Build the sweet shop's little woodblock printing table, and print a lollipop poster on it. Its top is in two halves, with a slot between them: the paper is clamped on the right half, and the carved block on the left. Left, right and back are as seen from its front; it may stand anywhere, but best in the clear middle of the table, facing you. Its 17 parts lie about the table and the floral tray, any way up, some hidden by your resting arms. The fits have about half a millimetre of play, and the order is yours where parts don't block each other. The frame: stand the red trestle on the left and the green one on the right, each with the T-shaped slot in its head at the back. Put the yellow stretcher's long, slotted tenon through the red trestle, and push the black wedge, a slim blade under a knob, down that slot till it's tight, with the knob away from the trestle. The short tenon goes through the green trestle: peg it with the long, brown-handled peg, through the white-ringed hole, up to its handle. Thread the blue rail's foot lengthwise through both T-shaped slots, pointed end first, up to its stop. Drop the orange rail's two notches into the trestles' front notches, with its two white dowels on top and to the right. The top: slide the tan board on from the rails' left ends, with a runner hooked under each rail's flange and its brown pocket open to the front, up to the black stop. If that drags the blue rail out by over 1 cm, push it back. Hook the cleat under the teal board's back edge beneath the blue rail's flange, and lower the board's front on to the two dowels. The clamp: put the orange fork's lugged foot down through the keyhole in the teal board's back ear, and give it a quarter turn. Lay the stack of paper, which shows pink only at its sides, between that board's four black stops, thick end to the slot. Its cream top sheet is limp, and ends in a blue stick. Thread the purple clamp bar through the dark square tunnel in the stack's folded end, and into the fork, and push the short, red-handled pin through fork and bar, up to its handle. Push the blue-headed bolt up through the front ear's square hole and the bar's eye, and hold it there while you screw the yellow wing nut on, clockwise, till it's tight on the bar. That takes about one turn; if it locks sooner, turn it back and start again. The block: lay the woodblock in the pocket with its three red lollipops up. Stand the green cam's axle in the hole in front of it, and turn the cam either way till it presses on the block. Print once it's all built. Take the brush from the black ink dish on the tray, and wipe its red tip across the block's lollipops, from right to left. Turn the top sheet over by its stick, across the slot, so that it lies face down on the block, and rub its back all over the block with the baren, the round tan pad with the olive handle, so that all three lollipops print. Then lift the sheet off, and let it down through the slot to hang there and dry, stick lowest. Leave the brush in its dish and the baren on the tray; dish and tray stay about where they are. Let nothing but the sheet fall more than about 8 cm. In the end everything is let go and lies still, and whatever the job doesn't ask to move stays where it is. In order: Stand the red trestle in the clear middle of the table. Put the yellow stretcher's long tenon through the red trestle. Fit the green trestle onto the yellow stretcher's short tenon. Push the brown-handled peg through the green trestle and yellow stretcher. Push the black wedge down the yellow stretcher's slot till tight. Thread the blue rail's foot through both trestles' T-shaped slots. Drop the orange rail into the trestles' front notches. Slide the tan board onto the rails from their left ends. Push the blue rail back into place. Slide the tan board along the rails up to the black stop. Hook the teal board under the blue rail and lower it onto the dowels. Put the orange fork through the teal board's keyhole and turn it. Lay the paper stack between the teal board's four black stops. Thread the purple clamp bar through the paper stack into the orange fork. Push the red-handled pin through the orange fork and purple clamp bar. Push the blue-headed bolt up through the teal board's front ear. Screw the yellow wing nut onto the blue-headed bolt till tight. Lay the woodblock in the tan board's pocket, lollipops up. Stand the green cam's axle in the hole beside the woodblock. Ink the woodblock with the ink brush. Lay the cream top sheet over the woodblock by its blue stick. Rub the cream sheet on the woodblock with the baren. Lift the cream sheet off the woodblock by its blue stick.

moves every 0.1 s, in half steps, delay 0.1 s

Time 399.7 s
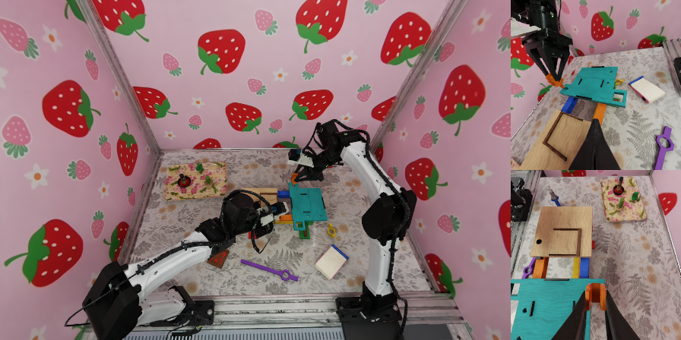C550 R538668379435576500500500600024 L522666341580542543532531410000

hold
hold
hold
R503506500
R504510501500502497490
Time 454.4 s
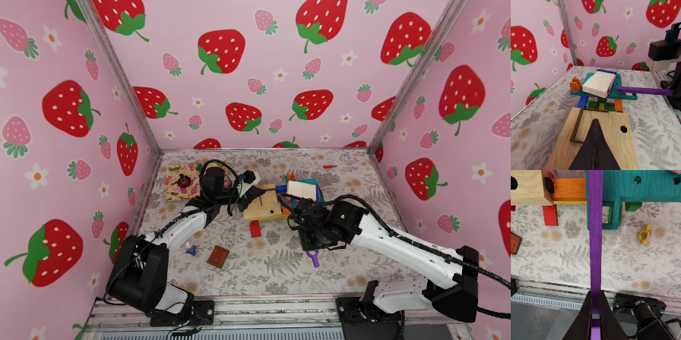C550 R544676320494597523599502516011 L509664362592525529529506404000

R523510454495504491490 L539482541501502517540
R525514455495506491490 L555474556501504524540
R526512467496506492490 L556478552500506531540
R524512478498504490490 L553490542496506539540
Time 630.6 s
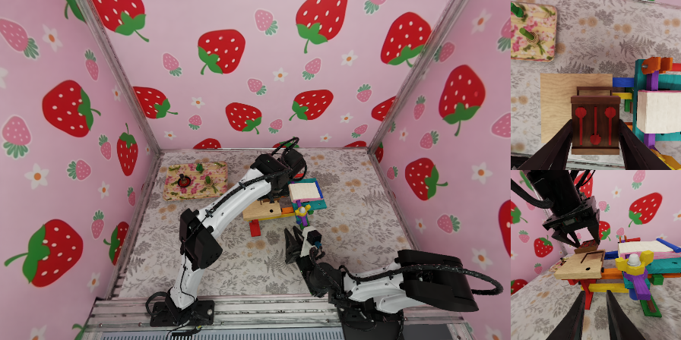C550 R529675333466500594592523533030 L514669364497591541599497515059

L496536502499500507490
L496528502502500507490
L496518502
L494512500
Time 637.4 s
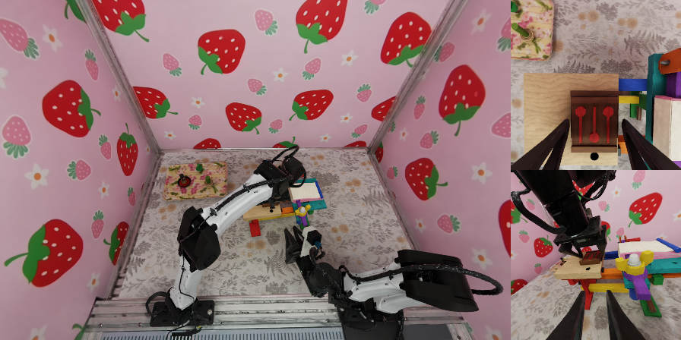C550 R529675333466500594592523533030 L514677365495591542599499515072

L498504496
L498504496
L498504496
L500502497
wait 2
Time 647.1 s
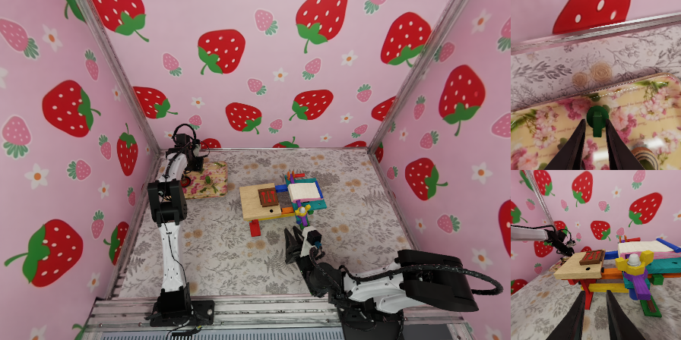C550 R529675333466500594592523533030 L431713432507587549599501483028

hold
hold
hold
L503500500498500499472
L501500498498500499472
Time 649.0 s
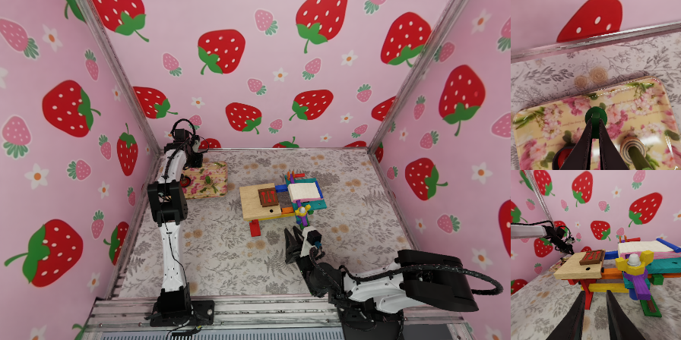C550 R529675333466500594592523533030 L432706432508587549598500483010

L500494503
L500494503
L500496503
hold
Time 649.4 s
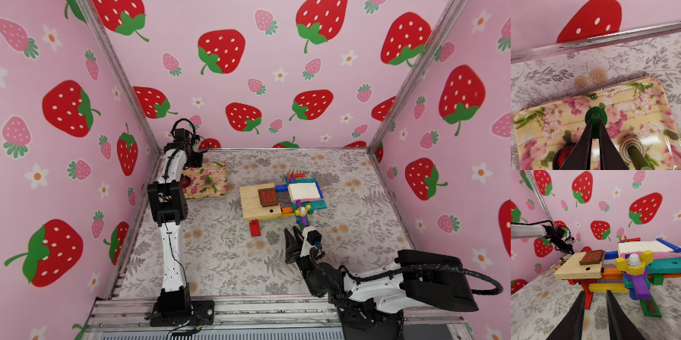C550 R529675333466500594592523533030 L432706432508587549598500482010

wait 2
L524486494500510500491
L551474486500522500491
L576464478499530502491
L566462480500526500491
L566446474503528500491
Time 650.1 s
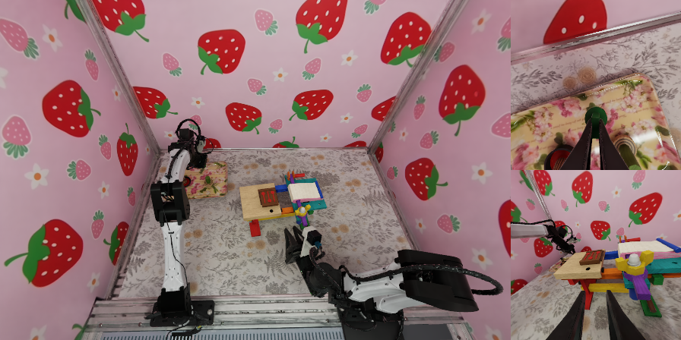C550 R529675333466500594592523533030 L441707430513588545596500473010

L560430472504528501491
L566416464506532500491
L550418472507526501491
L572406461508534499491
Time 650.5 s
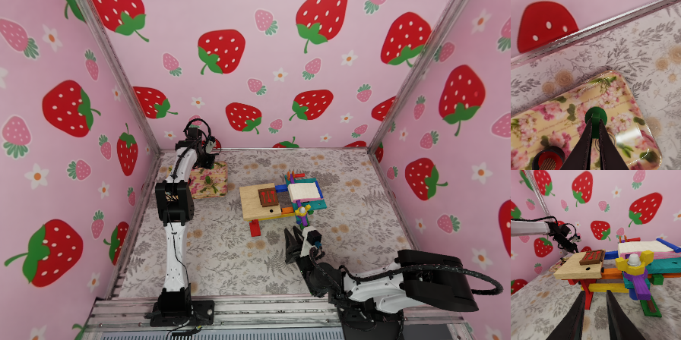C550 R529675333466500594592523533030 L450702427518589543592501461010

L587400450506540500491
L602388434507548498491
L612380427508552499491
L609372420510552498491
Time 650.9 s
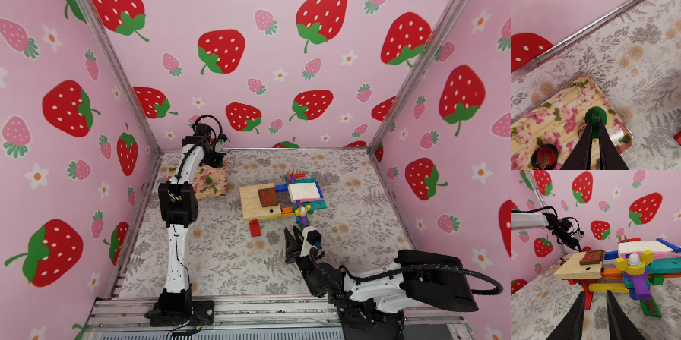C550 R529675333466500594592523533030 L464693421525588539582502443009

L602374413511552496491
L584388416508546496491
L568400419508542496491
L559412424508538496491
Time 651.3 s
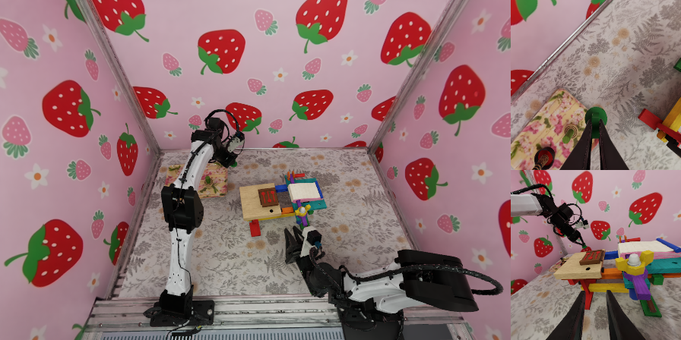C550 R529675333466500594592523533030 L480680410534587535566504425009

L539430441505528497491
L539434438505528497491
L541434433505530497491
L550426422507534495491
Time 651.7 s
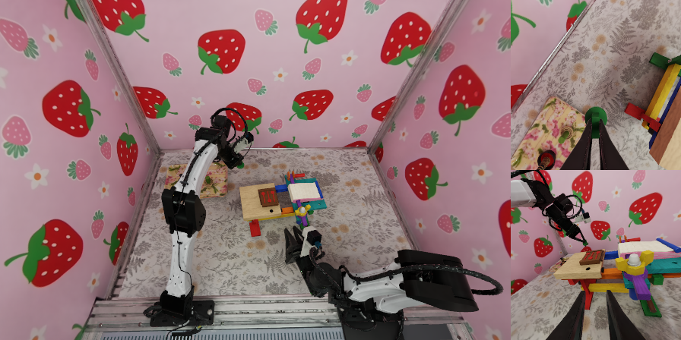C550 R529675333466500594592523533030 L487675404538587530556504417009

L541430433507530495491
L541434427505530494491
L539442423504532495491
L542442415504536495491
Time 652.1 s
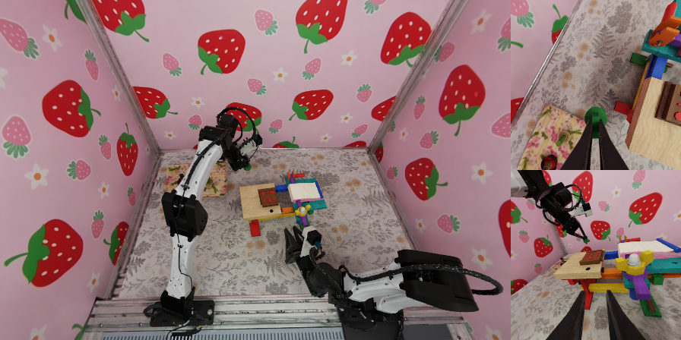C550 R529675333466500594592523533030 L494668396543586526543506410009

L547442404502540494491
L549446398501542496491
L541454404501540496491
L538464402498540496491
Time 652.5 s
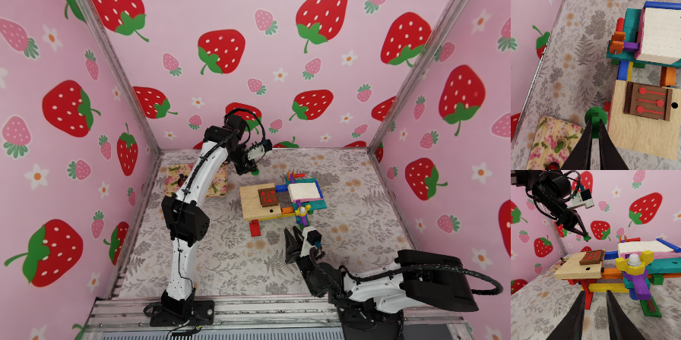C550 R529675333466500594592523533030 L503663384547586519525507404009

L537470397497542497491
L529474407497538497491
L529480404497540497491
L528488401495544496491
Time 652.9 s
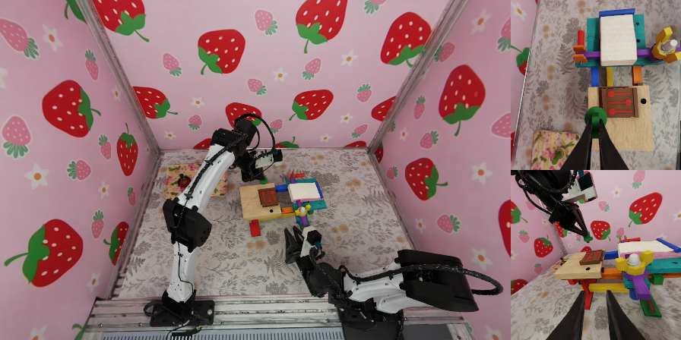C550 R529675333466500594592523533030 L509662373549587509507506400009

L522490412495538496491
L521494416495536496491
L515498424495534496491
L512500427495532496491
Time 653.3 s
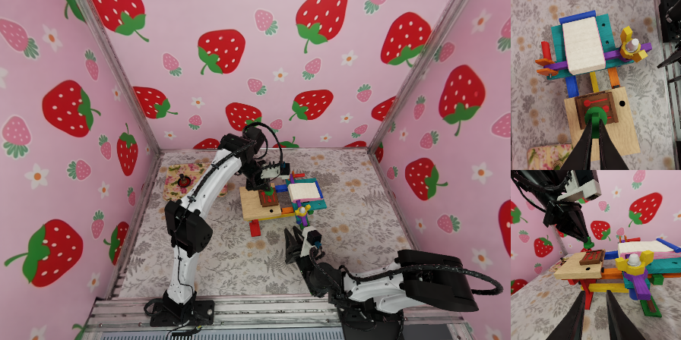C550 R529675333466500594592523533030 L514666363548588498489503401009

L509496434495528496491
L504488449497520495491
L501486459498514493491
L497490463498512493491
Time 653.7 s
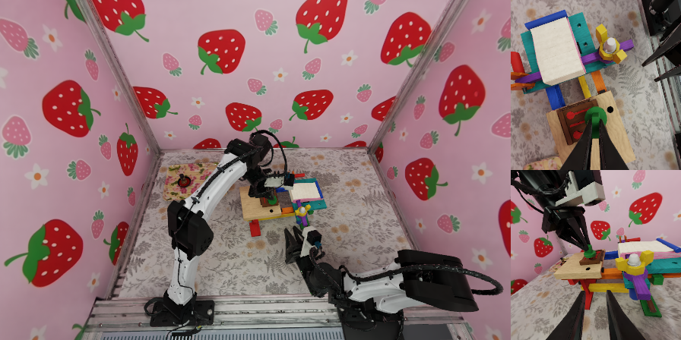C550 R529675333466500594592523533030 L516669358546588491479501402009

L498492465498510493491
L501494467498510493491
L503498466495510493491
L502504463494510495491
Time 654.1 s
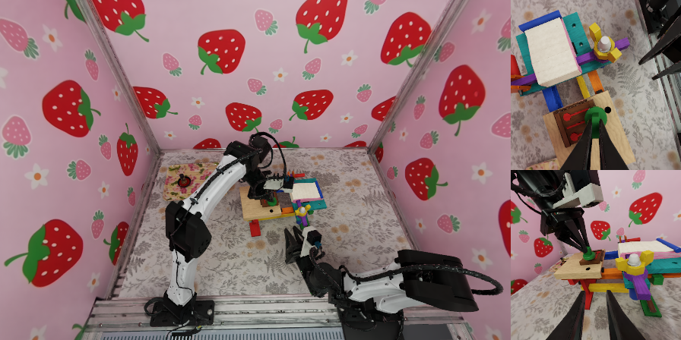C550 R529675333466500594592523533030 L516669357547588492477504403009

L504508461491510495491
L504508461490510497491
L504508461488508498491
L502508463488508498491
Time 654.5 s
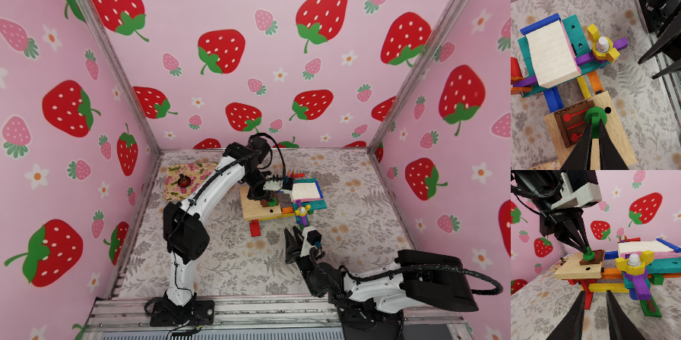C550 R529675333466500594592523533030 L516669357548587493475506403009

L502508463487508500491
L502508463487508500491
L502508463487506500491
L500508466487506500491
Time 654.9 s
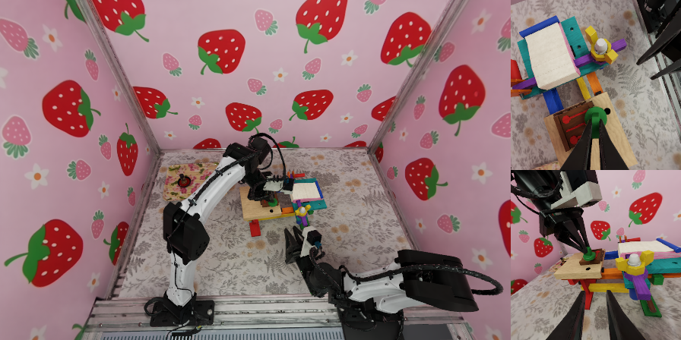C550 R529675333466500594592523533030 L517669355549587491473505404009

L497508476490504502491
L492500494
L495492509
L497492513503496497491
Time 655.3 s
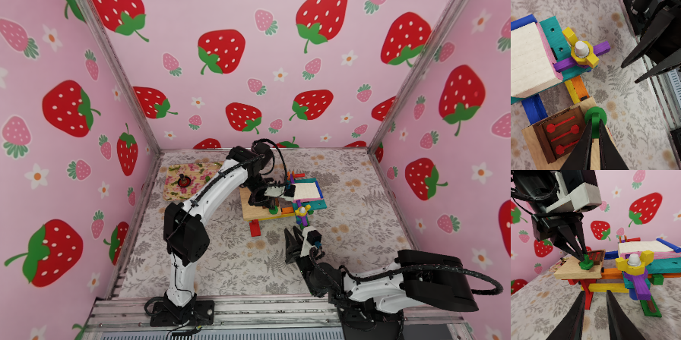C550 R529675333466500594592523533030 L517671350547587484471498404009

L500492513505498497491
L501492511
L501492511
L501492511
L502492510
L501494508
L502496504
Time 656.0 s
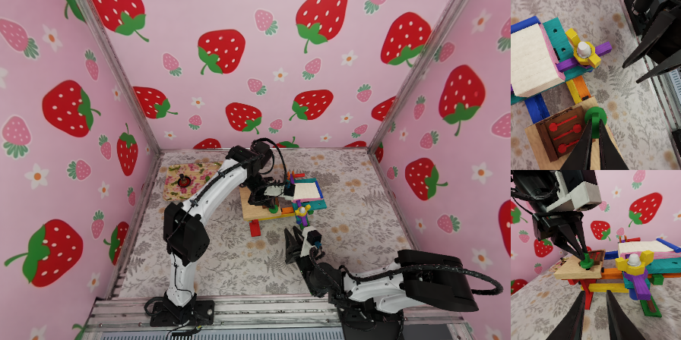C550 R529675333466500594592523533030 L517671351548587486471500404009

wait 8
L496500502501500496491
L493502502501502493491
L492504501502502488491
L491506498500504487491
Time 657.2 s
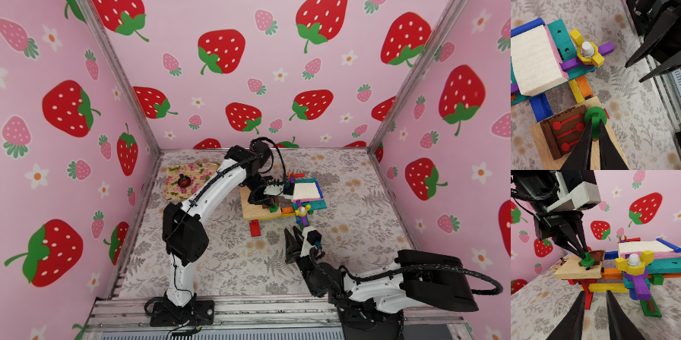C550 R529675333466500594592523533030 L516671352549586487471502404009

L497506495499504489491
L501502496499504492491
L504502495500504494491
L502502491
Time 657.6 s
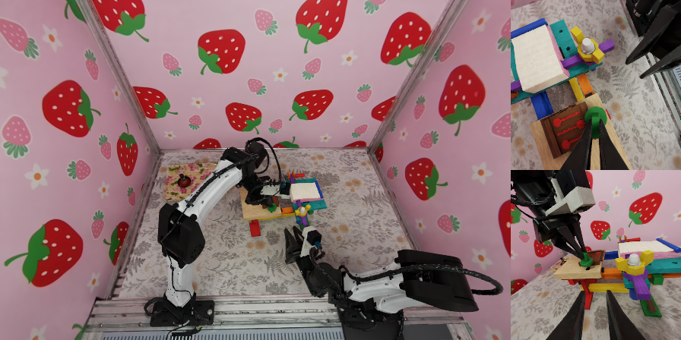C550 R529675333466500594592523533030 L516671353552584488471504404009

L501504490
L501504490
L501502493
L501500496
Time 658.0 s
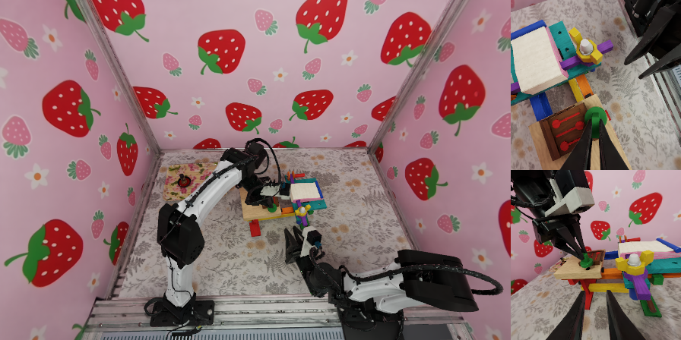C550 R529675333466500594592523533030 L516671352553584487470504405009

hold
hold
hold
hold
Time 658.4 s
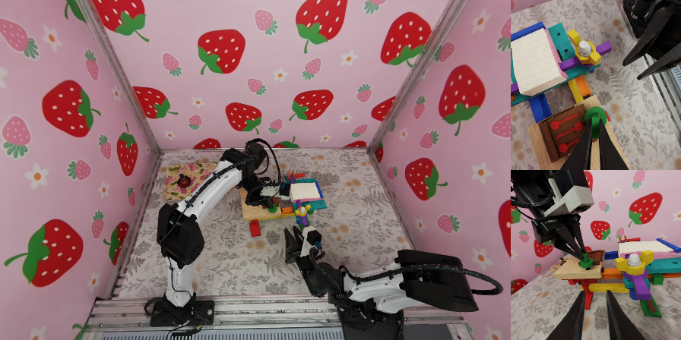C550 R529675333466500594592523533030 L516671351553584486470503405009

hold
L501500496
L504500493498502499491
L506500490
L508500491
L506502492
L505504497
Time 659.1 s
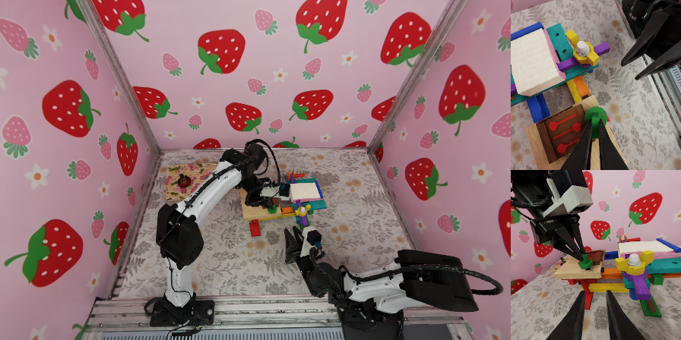C550 R529675333466500594592523533030 L516671351554583486470503405009

L505506497
L504506498
L503504503
L502504507497498500492
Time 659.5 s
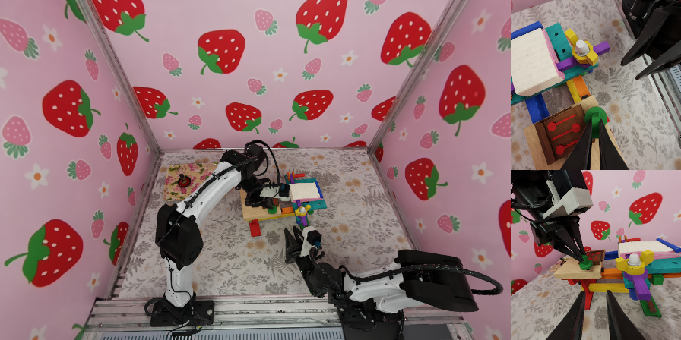C550 R529675333466500594592523533030 L516672351554583485469503405009

L501504508
L504504508
L505504509
L505504509
L505504509
L505504509
L505504509
L504508508
L502512504
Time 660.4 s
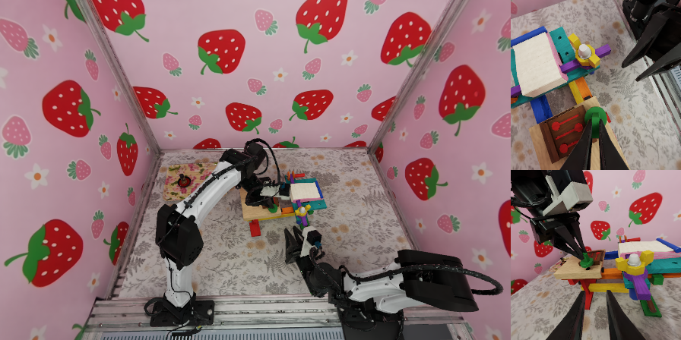C550 R529675333466500594592523533030 L516670351555582487469505405009

L499514502
L499508502
L497504500
L497504500
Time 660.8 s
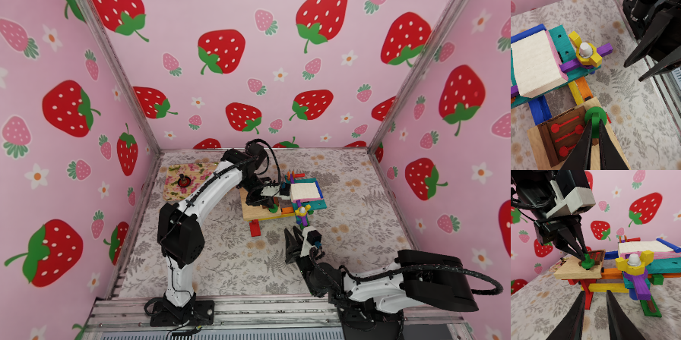C550 R529675333466500594592523533030 L517672352555582485470503405009

L497504500
L497504500
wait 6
L500502494
L501502490
L500500487
L500500484
L500504484
L499506486
L498508487
L499512486
L499512486
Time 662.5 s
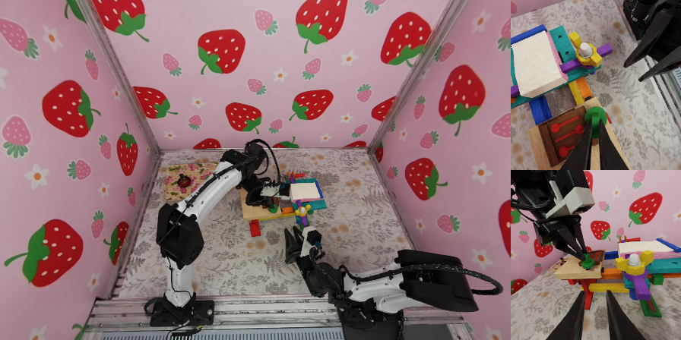C550 R529675333466500594592523533030 L517672352555582486470504405009

L499510486
L499510489498500506491
L499512489498500506491
L496510492498500506491
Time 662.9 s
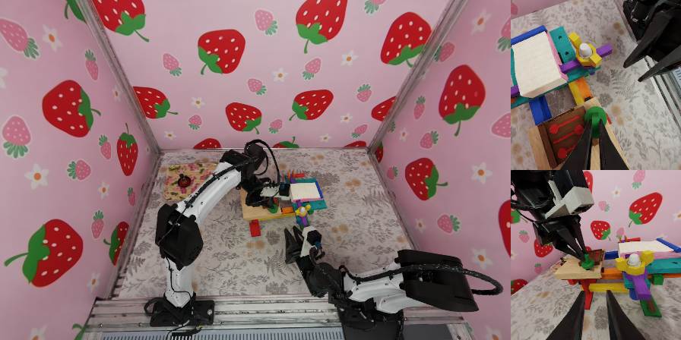C550 R529675333466500594592523533030 L517672351556582486470505405009

L496510492498500506491
L496510492498500506491
L496510492498500506492
L496510492498500506491
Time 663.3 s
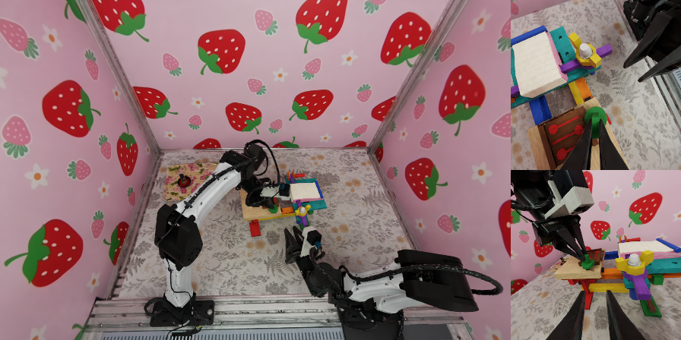C550 R529675333466500594592523533030 L517672351556582487470505405009

L495510493498502506491
L495510493498502506492
L495510493498502506492
L495510493498502506491
L495510493498502506491
L496510492498502506492
L495502496496500505492
L493496502495500503492
L494490500495500503491
L494486500495500503491
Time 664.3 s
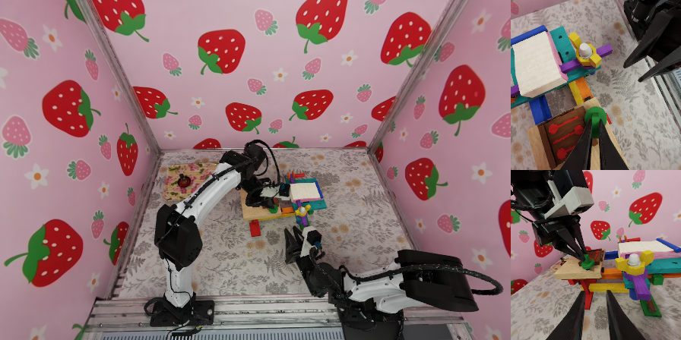C550 R529675333466500594592523533030 L517672351555582486470504405009

L495486493
L499486489
L501486490
L501486490
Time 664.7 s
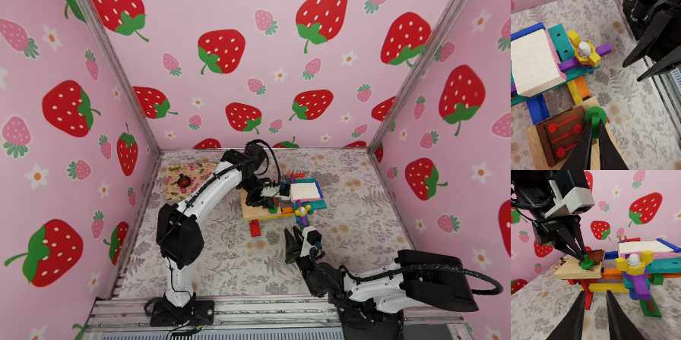C550 R529675333466500594592523533030 L516672351554583485471502404009

L499486492
L499492492
L500496494
L500502494
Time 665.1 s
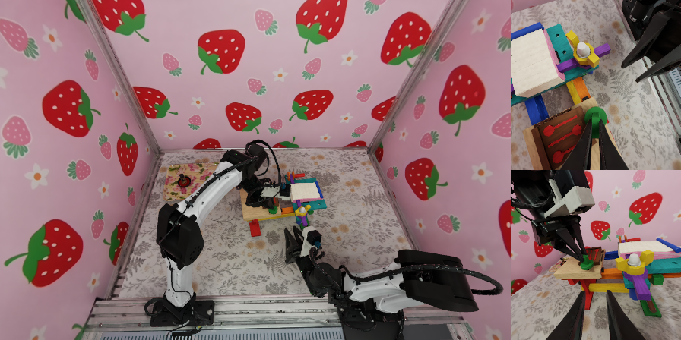C550 R529675333466500594592523533030 L516672350554583484470501405009

L500504500
L498502506
L498502506
L498502506
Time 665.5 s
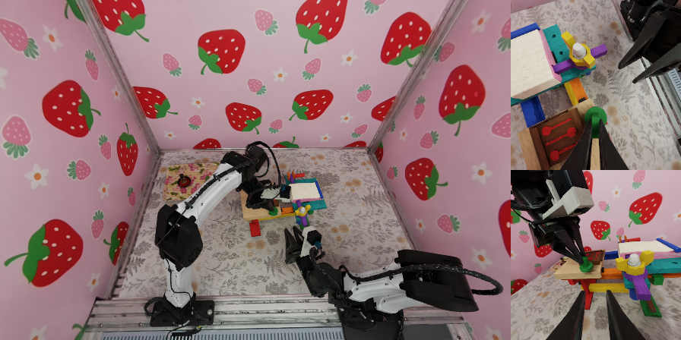C550 R529675333466500594592523533030 L516672349554582484470502405009

L498502506
L498502506
L498502506
L498502506
L498502506
L498502506
L498502506
L498502506
L498502506
L498502506
L497502510
L496502515
L496504517
L496502517
L497504519
L497504519
L497504519
L498504521
